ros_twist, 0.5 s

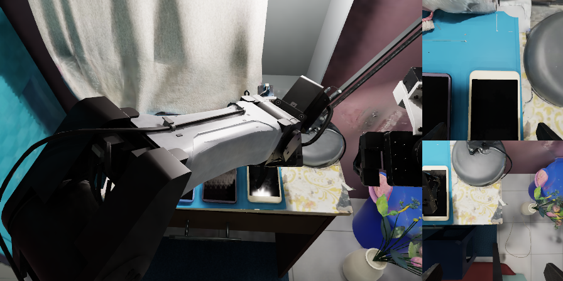R 280 -208 211, 42 0 -91, 0 -100 0, 94. L 393 -46 69, 49 -5 -87, 1 -100 6, 84. Camera 46 38 581, 59 4 -81, 6 -100 -1

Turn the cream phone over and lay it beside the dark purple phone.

right_twist: {linear: {x: 0.000, y: 0.000, z: 0.000}, angular: {x: 0.00, y: 0.00, z: 0.00}}
right_gripper: {position: 0.095}
left_twist: {linear: {x: -0.044, y: 0.124, z: 0.051}, angular: {x: 0.06, y: 0.07, z: 0.00}}
left_gripper: {position: 0.084}
